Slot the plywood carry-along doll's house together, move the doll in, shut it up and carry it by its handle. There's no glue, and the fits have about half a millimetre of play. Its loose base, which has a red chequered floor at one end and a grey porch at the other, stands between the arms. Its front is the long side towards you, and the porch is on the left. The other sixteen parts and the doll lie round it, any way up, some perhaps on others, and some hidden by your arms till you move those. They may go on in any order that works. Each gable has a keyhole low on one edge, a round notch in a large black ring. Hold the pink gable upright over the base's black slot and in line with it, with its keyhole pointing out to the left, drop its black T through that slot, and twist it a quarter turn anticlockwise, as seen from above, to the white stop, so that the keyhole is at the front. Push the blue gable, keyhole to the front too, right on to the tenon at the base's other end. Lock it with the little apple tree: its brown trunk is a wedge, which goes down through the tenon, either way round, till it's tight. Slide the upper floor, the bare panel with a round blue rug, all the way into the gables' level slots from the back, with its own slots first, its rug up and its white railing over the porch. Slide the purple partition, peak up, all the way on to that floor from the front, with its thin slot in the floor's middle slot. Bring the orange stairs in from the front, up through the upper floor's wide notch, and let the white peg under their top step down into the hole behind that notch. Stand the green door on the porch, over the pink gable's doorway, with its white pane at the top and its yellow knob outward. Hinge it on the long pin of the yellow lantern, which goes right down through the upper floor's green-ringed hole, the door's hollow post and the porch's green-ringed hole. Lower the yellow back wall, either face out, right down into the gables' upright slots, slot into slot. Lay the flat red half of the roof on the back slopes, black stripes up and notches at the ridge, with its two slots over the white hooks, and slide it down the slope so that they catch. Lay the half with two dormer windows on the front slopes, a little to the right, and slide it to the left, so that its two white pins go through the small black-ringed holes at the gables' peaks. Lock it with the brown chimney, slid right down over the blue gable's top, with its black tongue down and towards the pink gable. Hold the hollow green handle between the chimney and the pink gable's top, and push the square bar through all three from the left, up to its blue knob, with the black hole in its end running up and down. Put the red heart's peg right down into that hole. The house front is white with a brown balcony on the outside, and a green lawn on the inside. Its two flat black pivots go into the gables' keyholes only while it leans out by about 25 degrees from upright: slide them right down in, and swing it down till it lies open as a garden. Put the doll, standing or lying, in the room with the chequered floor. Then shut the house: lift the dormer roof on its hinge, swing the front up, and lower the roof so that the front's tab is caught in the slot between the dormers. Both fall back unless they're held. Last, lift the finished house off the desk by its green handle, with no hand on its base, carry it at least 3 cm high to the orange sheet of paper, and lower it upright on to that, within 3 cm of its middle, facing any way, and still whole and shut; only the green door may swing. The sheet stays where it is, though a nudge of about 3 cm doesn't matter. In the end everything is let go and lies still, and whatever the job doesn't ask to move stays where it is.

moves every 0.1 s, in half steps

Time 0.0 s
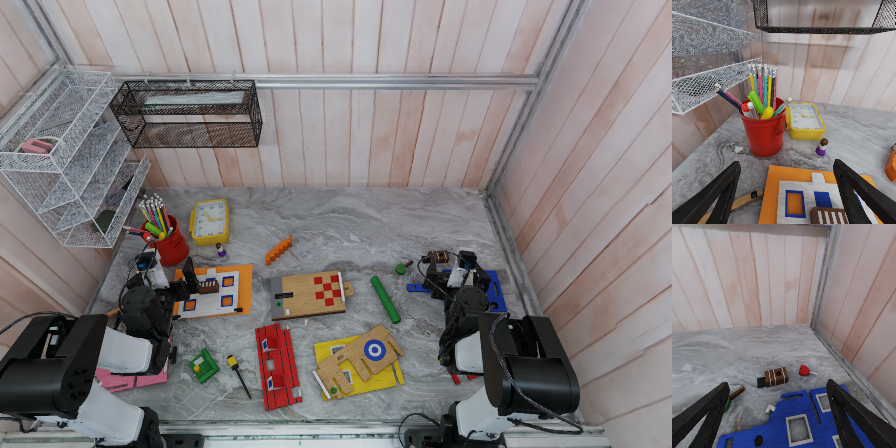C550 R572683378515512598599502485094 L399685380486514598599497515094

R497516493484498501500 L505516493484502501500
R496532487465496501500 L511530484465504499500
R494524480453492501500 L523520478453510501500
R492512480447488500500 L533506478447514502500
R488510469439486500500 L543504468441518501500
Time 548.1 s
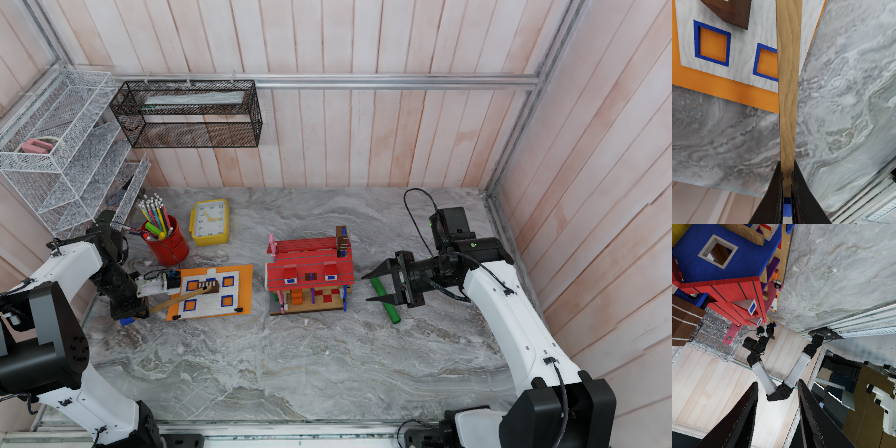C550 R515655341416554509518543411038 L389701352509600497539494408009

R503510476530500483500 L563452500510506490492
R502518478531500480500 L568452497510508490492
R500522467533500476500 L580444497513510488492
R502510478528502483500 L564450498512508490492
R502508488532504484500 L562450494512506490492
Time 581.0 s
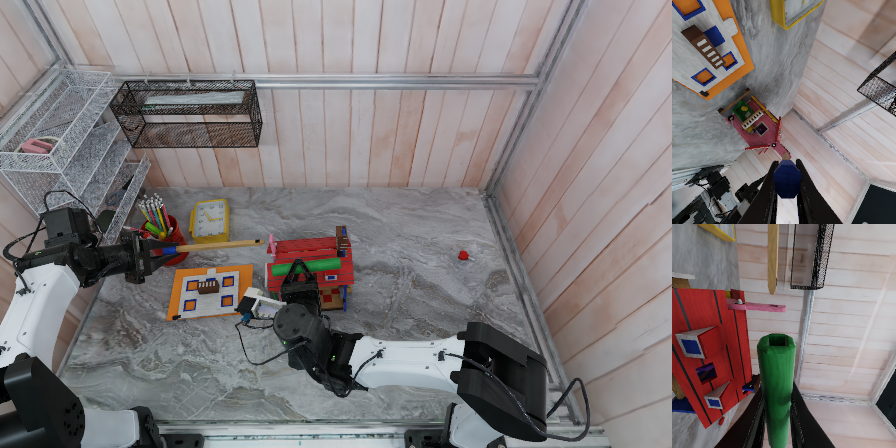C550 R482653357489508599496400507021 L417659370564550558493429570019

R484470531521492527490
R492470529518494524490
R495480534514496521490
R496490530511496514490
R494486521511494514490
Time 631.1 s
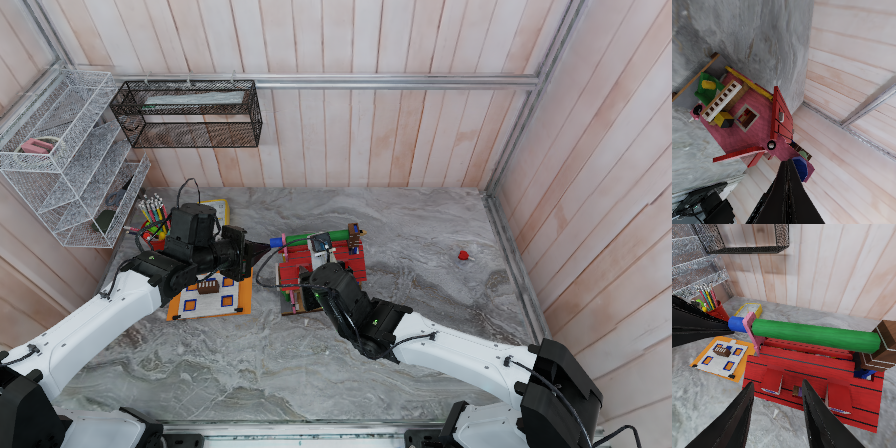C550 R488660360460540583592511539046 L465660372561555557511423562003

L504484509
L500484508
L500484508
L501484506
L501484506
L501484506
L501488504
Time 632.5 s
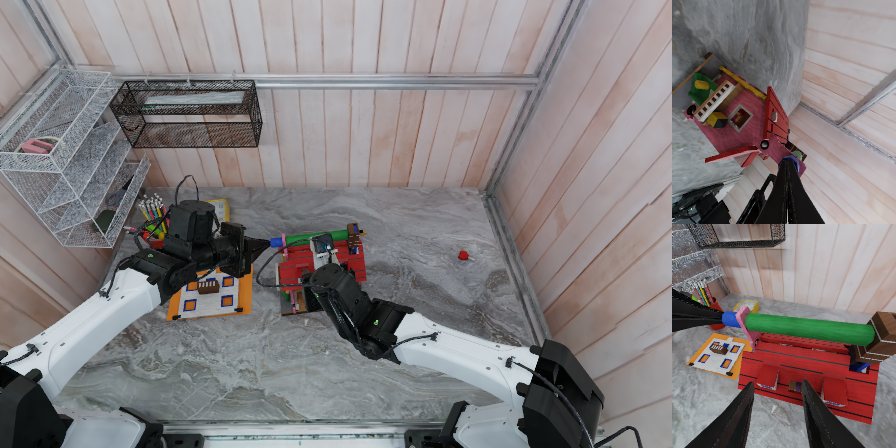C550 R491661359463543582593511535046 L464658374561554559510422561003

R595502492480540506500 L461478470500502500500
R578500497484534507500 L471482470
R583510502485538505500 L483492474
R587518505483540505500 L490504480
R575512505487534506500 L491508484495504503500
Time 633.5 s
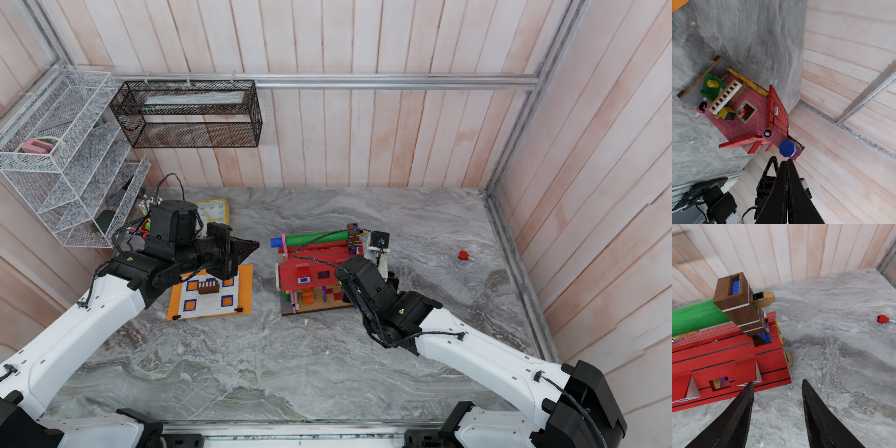C550 R516667361494557582598519494046 L460655370562553558511421561003

R567504511491534504500 L498506500
R570506516491536504500 L500506500
R571512520487538504500 L500506500
R560514518489532502500 L500504500
R565520521485534501500 L500504500
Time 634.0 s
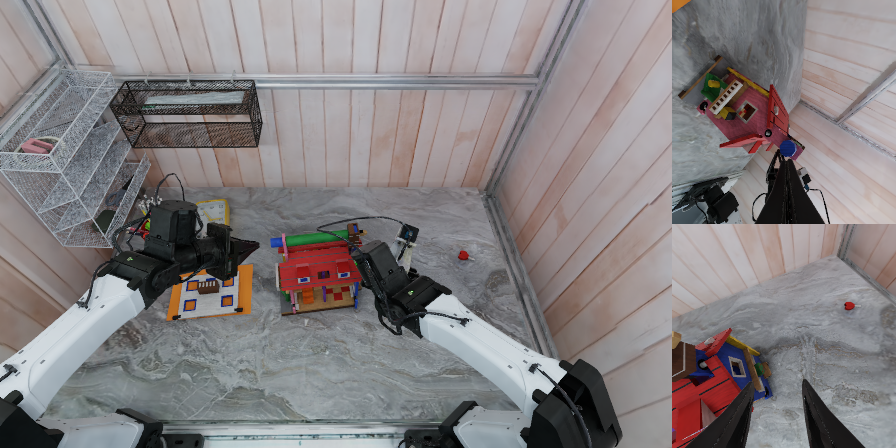C550 R530670365511562577593522469046 L460655370562553558511422561003

R567524521485534503500 L500504500
R557518520487530504500 L500504500
R565522521485532505500
R565524521482534507500
R553520519482528507500
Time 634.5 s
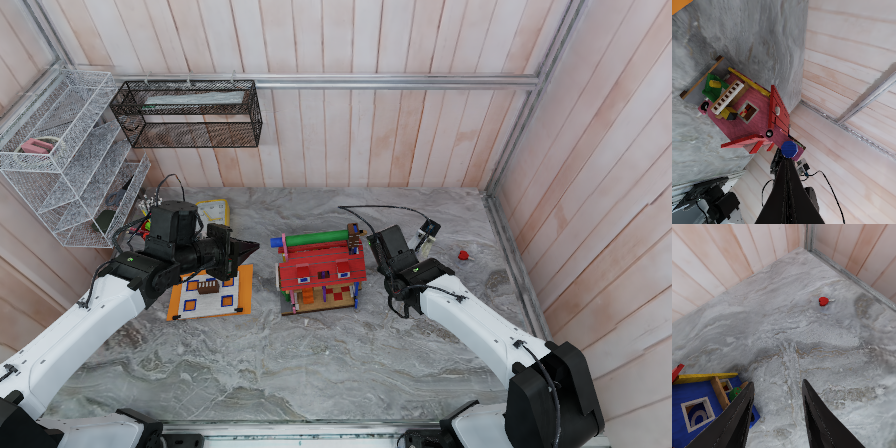C550 R544674372527569567582520446046 L459655370562554558511422561003

R559524520480532506500
R561524520480534506500
R551520518482530507500
R559522520480532506500
R561524522478534506500
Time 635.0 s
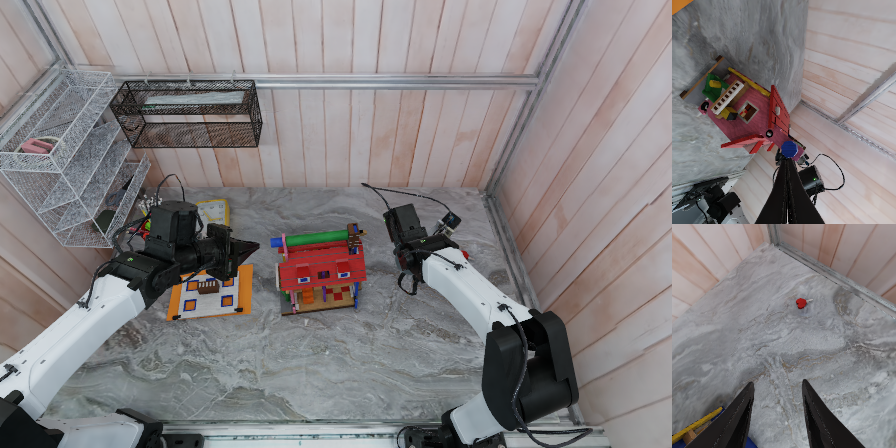C550 R554678377537575555569518430046 L459655370562554558511422561003

R551520518480530506500
R555524521480532506500
R557526520478534508500
R551522520478532506500
R555530523478534506500
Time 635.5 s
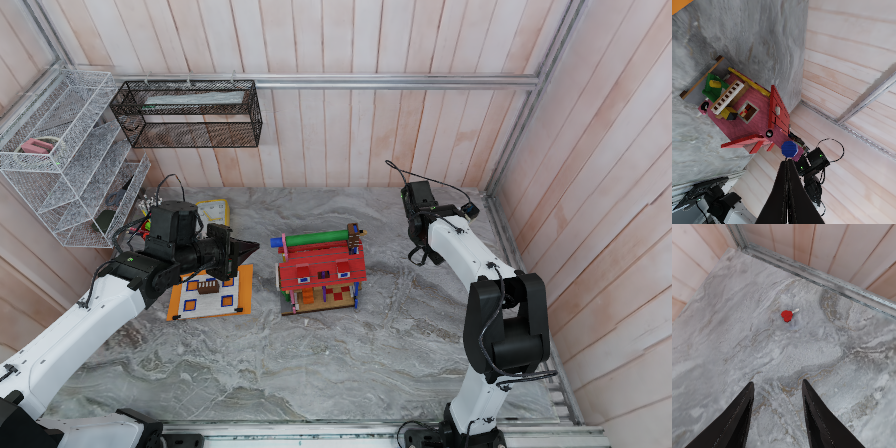C550 R566681387545581539549514414046 L459655370562554558511422561003

R553534521476534506500
R551534520476532506500
R555540521476532506500
R555546519478532506500
R553548521478530506500
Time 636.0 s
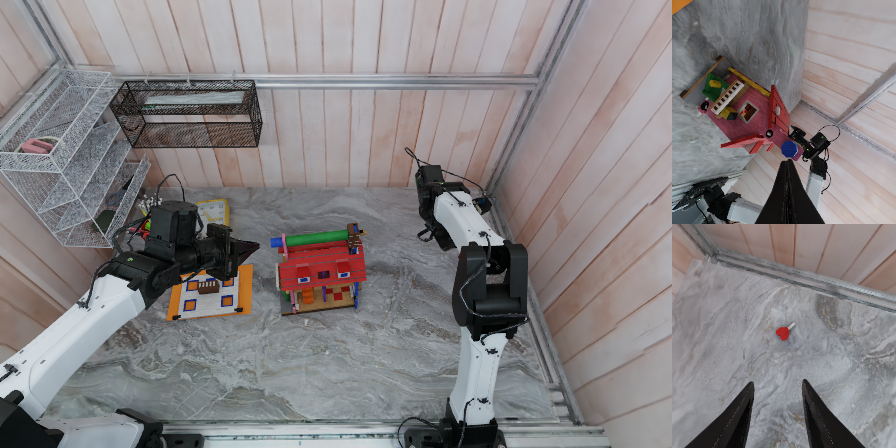C550 R577687398549584523530509405046 L459655370562554558511422562003

R538540505481522504500
R531538498483518503500
R526536491485514503500
R525536497487512504500
R525538497487510504500
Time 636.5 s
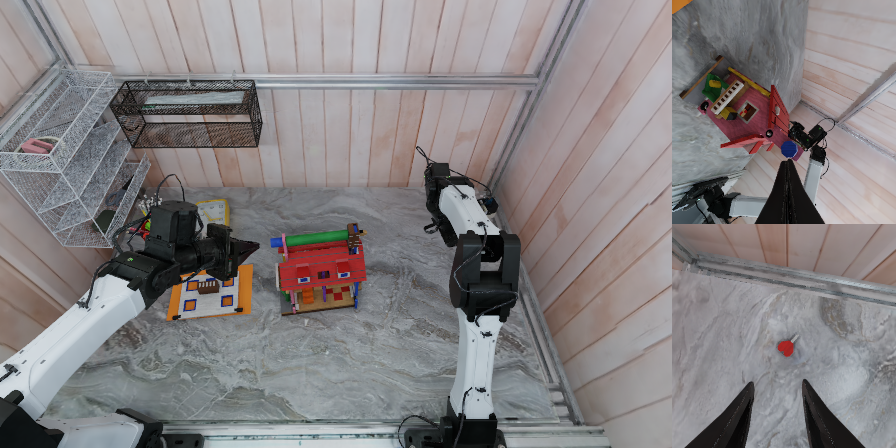C550 R583694403549586516520507402046 L459655370562554558511422561003

R522534494487510502500
R514526493487508502500
R511522488487504502500
R509522485487504502500
R510524482487504502500
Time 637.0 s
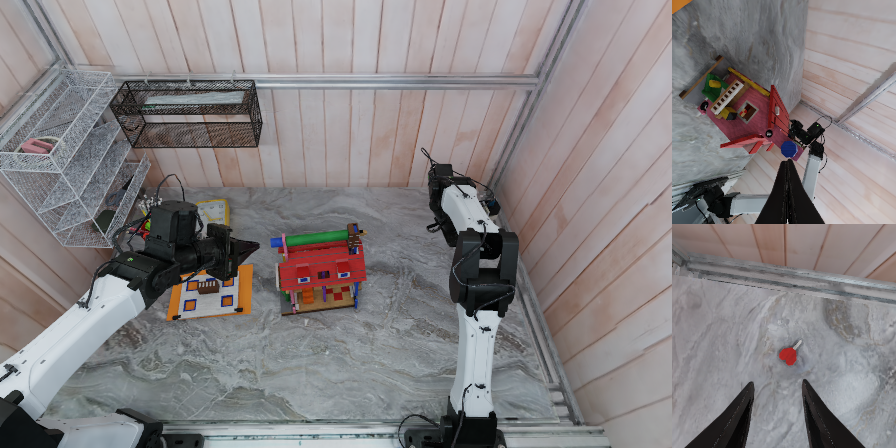C550 R585697405549586514517507402046 L459655370562554558511422561003

R511528484487502502500
R511530484487502502500
R507526485489502502500
R505522483488502500500
R502520482488500500500
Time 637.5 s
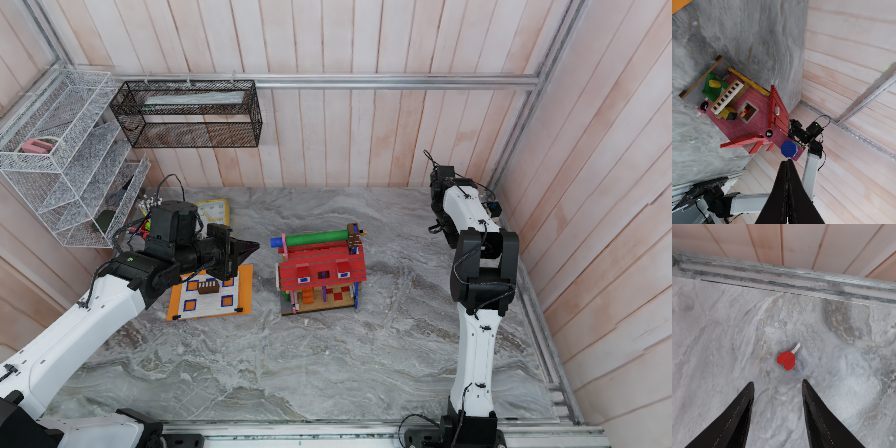C550 R587699404549586513515506401046 L459655370562554558511422561003

R502520482488500500500
R502520482488500500500
R502518482488500500500
R501518484490500500500
R501512486492500500500
R502506488494500501500
R502502490
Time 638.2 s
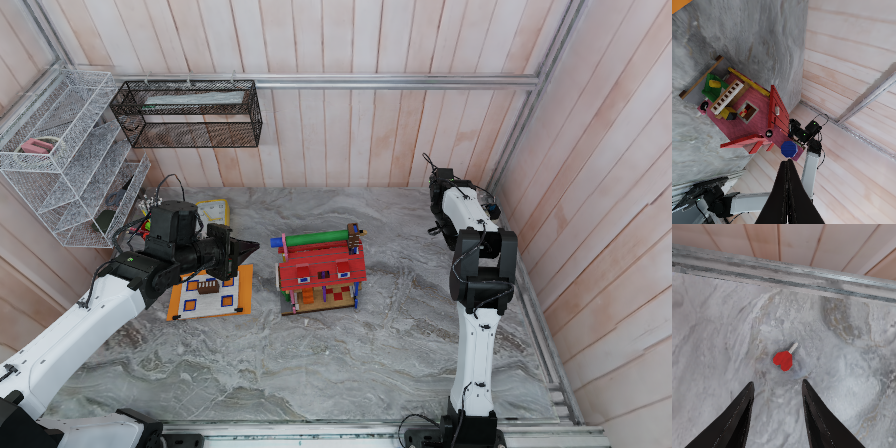C550 R587701403549587510515503401046 L459655370562554558511422561003

R502502492
R501502496
hold
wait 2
R505516507502500500500
R509530514506500499500
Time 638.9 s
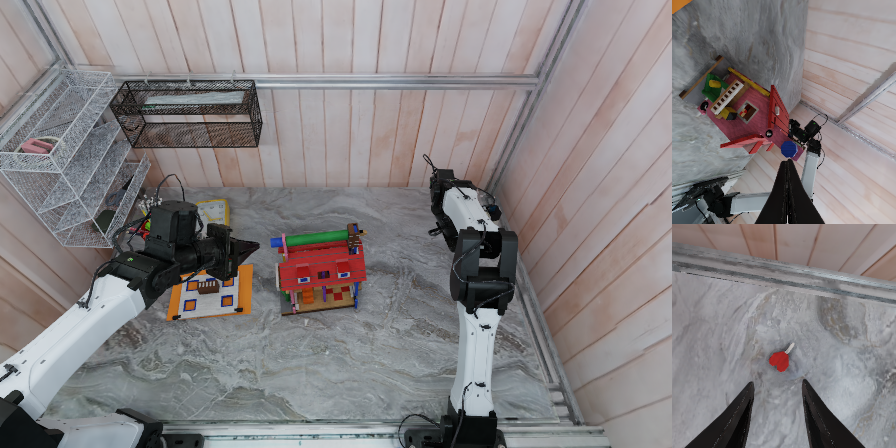C550 R588702402549587508515501401046 L459655370562554558511422561003

R513544515
R513546515
R511536518506500499500
R506522520508500500500
R505516517506498499500
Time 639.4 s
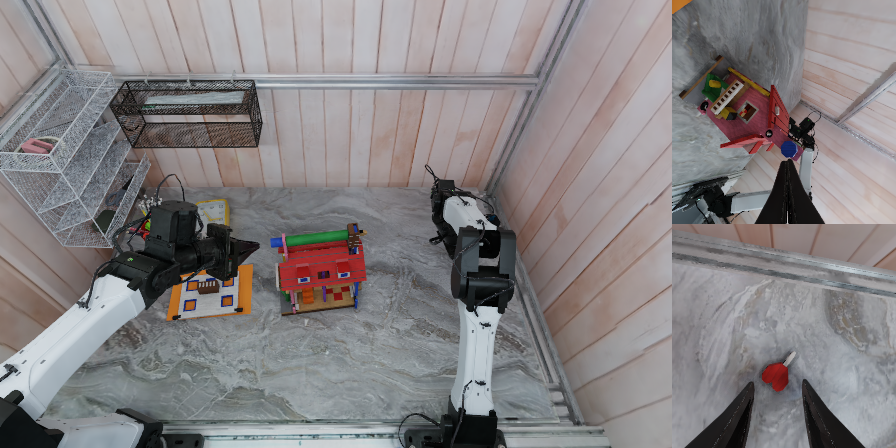C550 R590710402549587507514500401046 L459655370562554558511422561003

R504514513
R504514509
R504512509
R504512509504500501500
R504512509
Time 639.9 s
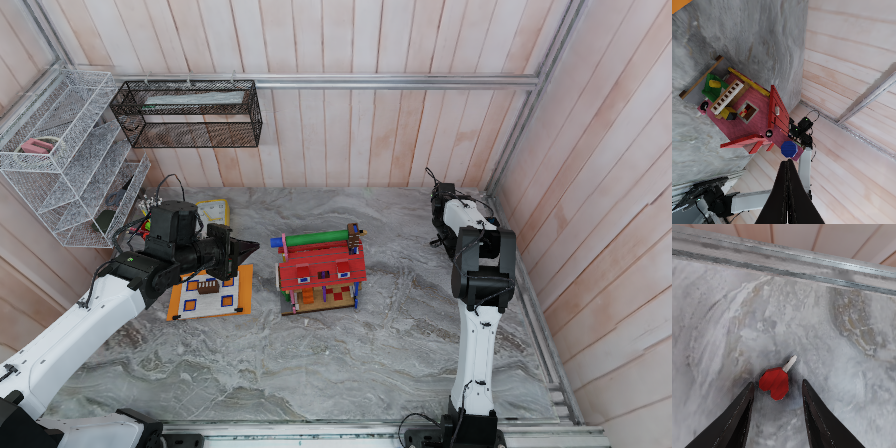C550 R590712402549587508515500401046 L459655370562554558511422561003

R503514507502500500500
R501510506
R500506508
R500500510
R500500510
R500500510
R500500510
R500500510
R498500508
R499500506
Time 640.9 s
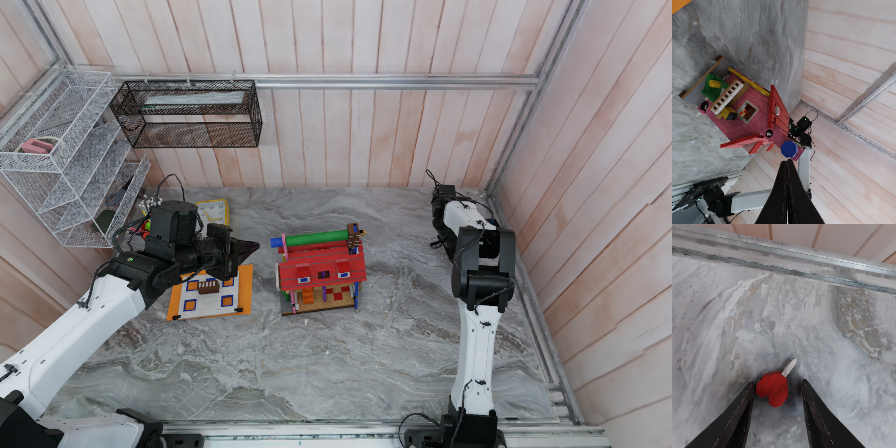C550 R591714402549587507515500401046 L459655370562554558511422561003

R499500506
hold
hold
hold
hold
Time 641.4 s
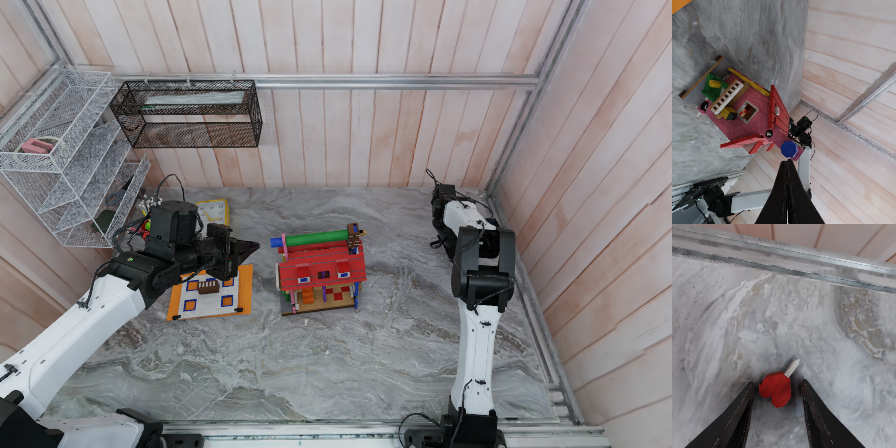C550 R591714402549587508515500401046 L459655370562554558511422561003

R500500500500502500470
R500500500500502500470
R498500498500502500483
R499500494498500500490
R499500494498500500490
R499500494498500500490
R499500494
R499500494
R499500494
R499500494
R499500494
R499500494
R499500494
R501500494
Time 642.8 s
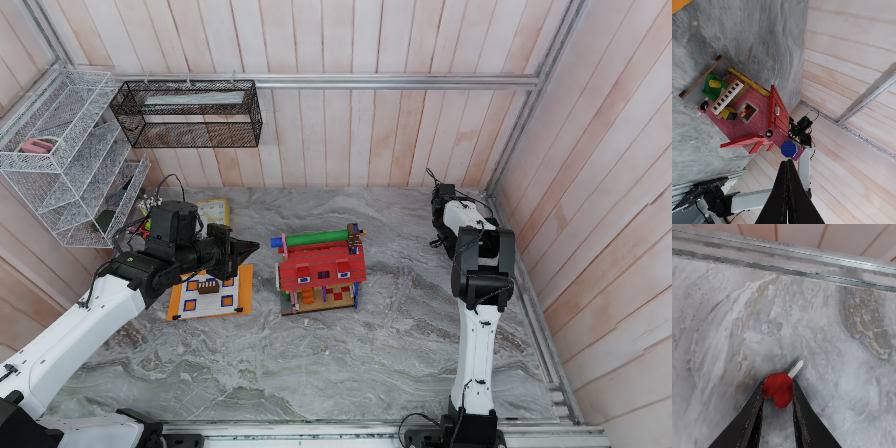C550 R591714403549587509515502401027 L459655370562554558511422561003

R501500494
R499500496
R499500496
R494482487493500503490
R492464478489500506490
R467430479492496521490
R445396489499492535490
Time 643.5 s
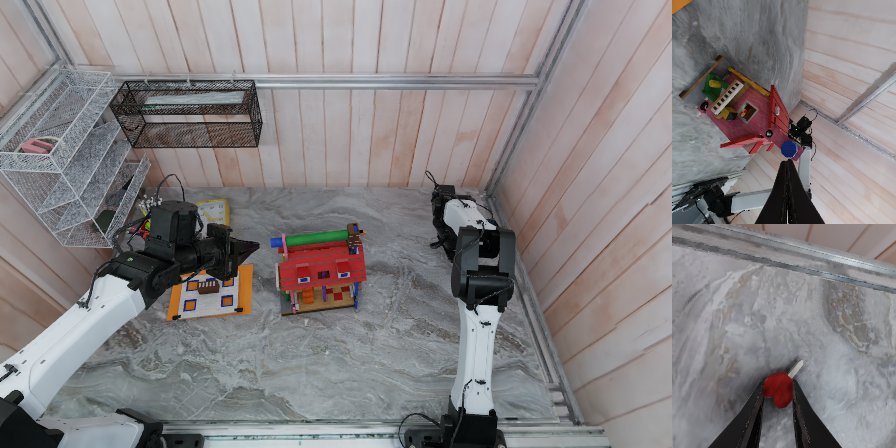C550 R590714399547588503515495401027 L459655370562554558511422561003

R425370506513490547490
R417350518524488552490
R407352514528486554490
R402362509528484556490
R395374504525482558490
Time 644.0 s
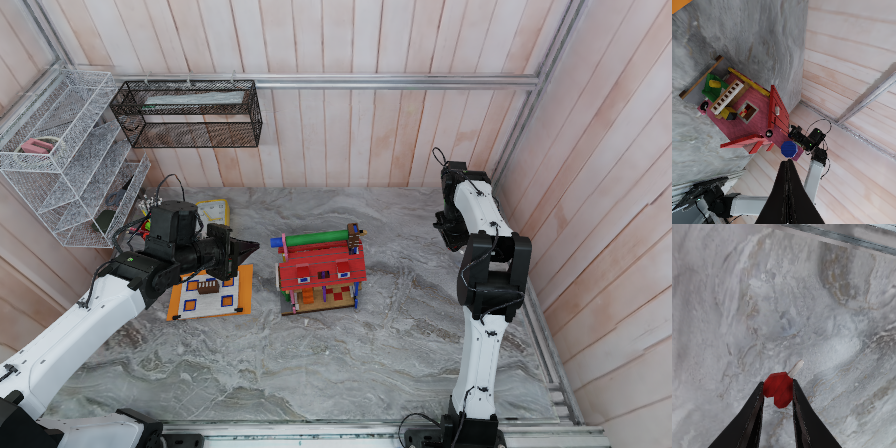C550 R576693397516598508519505402027 L459655370562554558511422561003

R391378503527480558490
R389376503529480559490
R387372502531480559490
R389370503533480560490
R389372503535480558490
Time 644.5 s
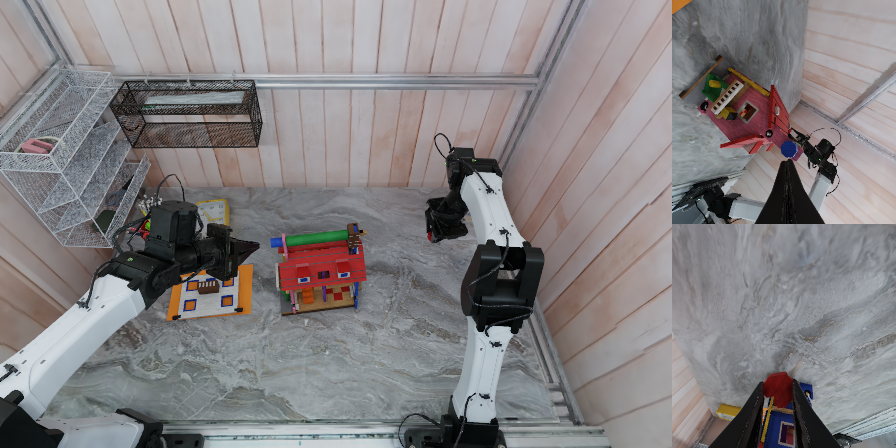C550 R558679393482597515521519404027 L459655370562554558511422561003

R392374501537480558490
R392376499537480558490
R395382495535480560490
R397386496535480560490
R399390494535480560490
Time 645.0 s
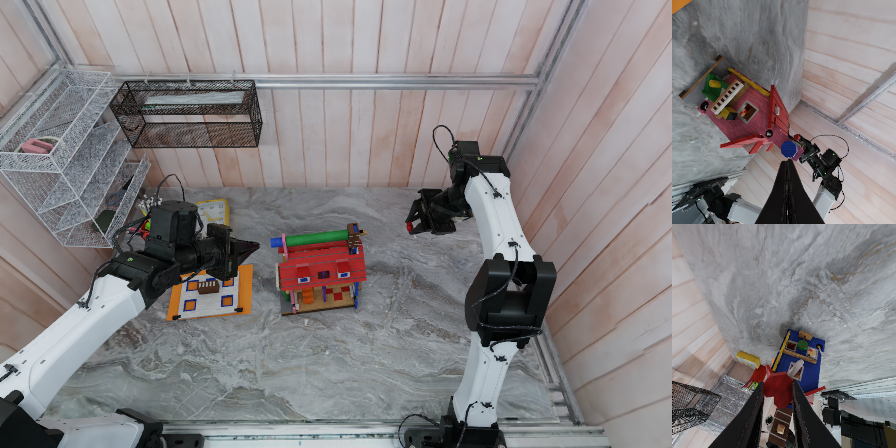C550 R542665389450584521520534408027 L459655370562554558511422561003

R401388495535480560490
R403386495537478560490
R407386494539478563490
R413390487537478560490
R420394484536478556490
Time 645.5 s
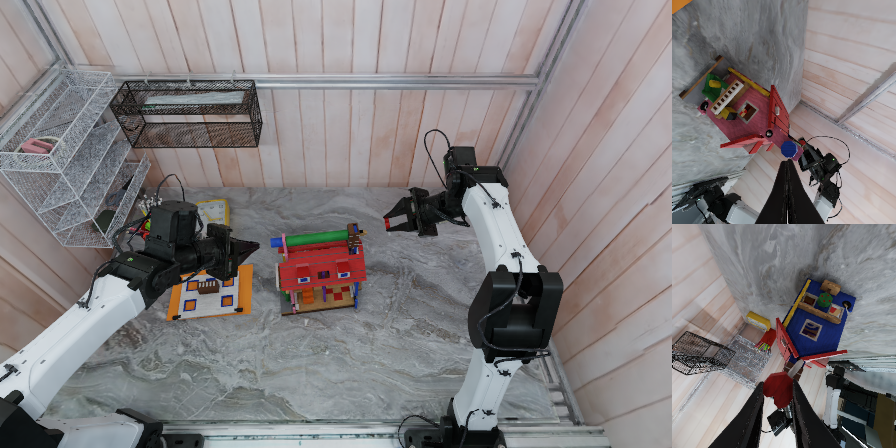C550 R529656384427565521514545412027 L459655370562554558511422561003

R436402491536482546490
R444412493533484539490
R451424492532486533490
R455430491531486529490
R464432495530488524490
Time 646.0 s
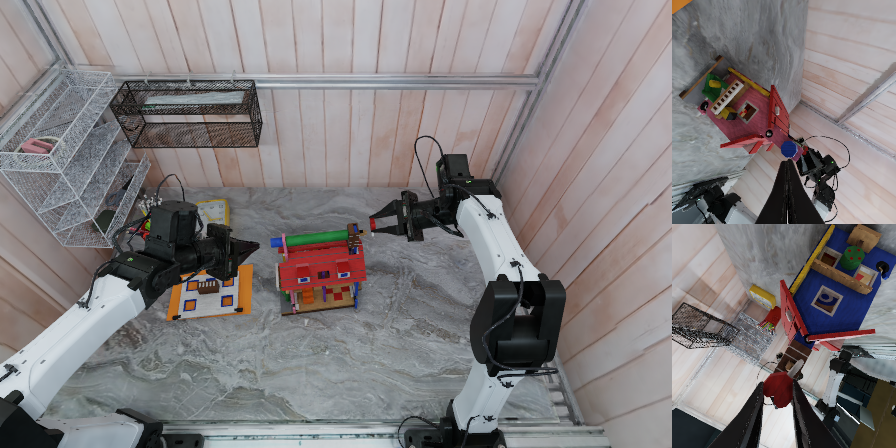C550 R519652380414548519509550414027 L459655370562554558511422561003

R472436498529490518490
R476444499526492515490
R474450495524492513490
R474452495524492511490
R476452495524492511490
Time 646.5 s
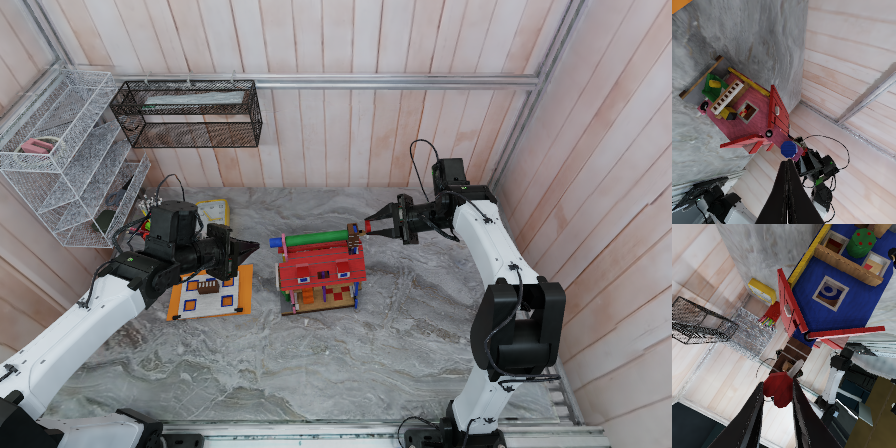C550 R517652379413545518509551414027 L459655370562554558511422561003

R478452496524492511490
R480452498522492511490
R482452498520492510490
R482452498521492508490
R484452499521492508490
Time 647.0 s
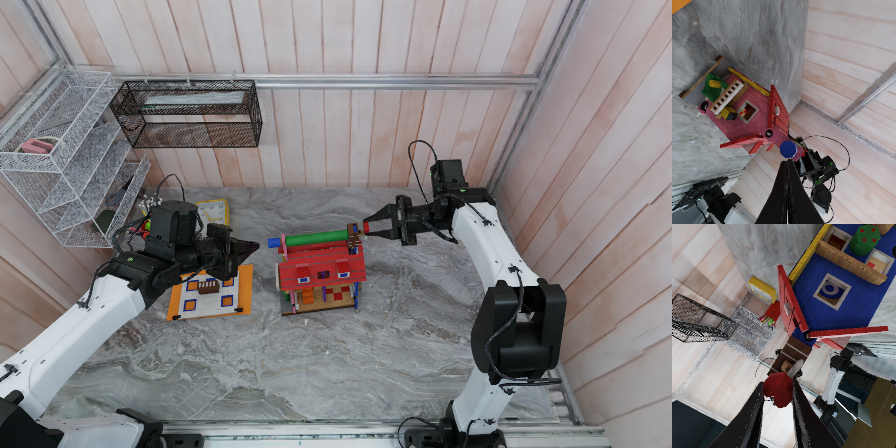C550 R516652378412545518509552415027 L459655370562554558511422561003

R484452501521492508490
R485452501521492508490
R487452502521494508490
R493456505519496508490
R497466505515498505490
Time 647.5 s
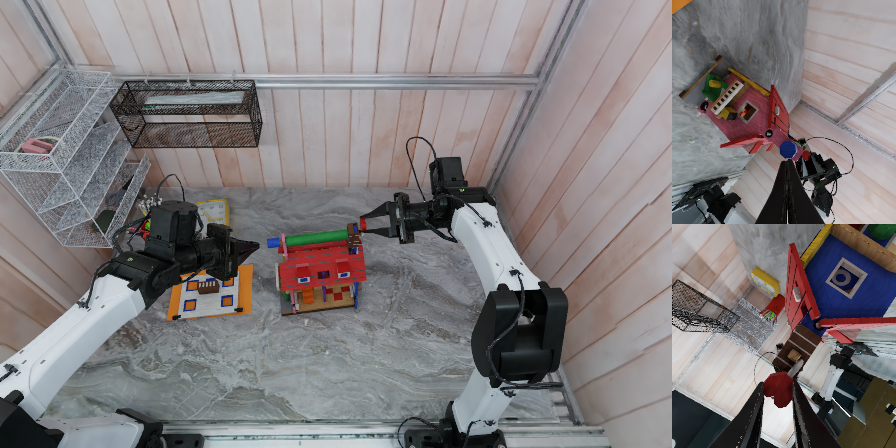C550 R514649378411541518509556418026 L459655370562554558511422561003

R499480506510498502490
R501496504
R502506502
R502510502
R502510502
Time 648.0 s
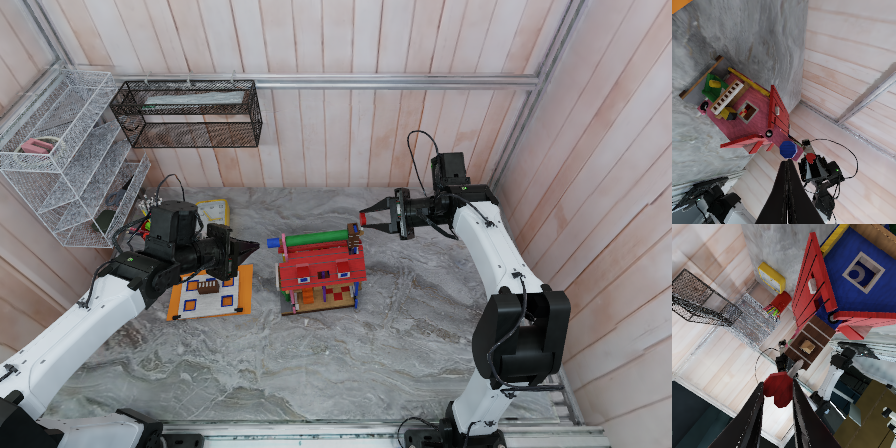C550 R514645378410539519509561421026 L459655370562554558511422561003

R502510502
R502510502
R502510500
R502510500
R502508502
R502508502
R502508502
R502506502
